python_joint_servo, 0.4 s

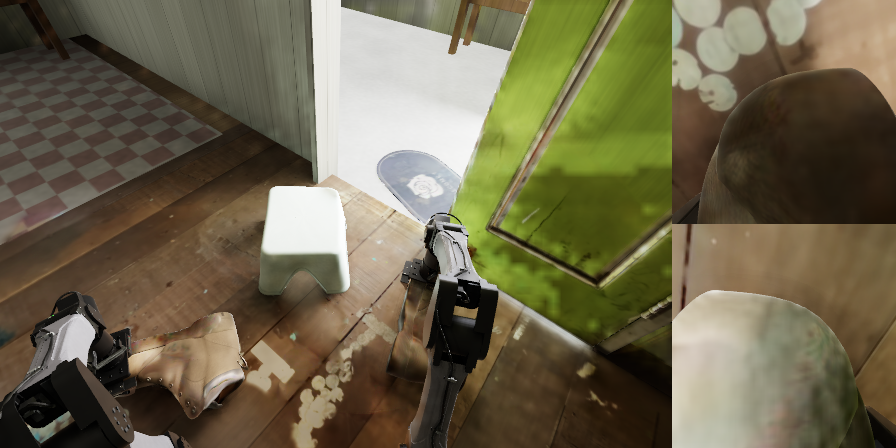R joints -12 125 104 -68 1 9, 413 -321 65, 1 -1 -100, -36 -93 1, 91. L joints 41 87 58 -58 -3 -77, 186 411 80, -2 7 -100, 89 46 1, 92. Camera -47 -63 859, 67 -1 -75, 0 -100 1
right.servo_j([-0.214, 2.180, 1.808, -1.181, 0.023, 0.149])
right.gripper.move(0.091)
left.servo_j([0.714, 1.520, 1.012, -1.018, -0.059, -1.339])
left.gripper.move(0.092)

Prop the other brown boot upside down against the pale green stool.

right.servo_j([-0.211, 2.157, 1.795, -1.171, 0.016, 0.152])
right.gripper.move(0.092)
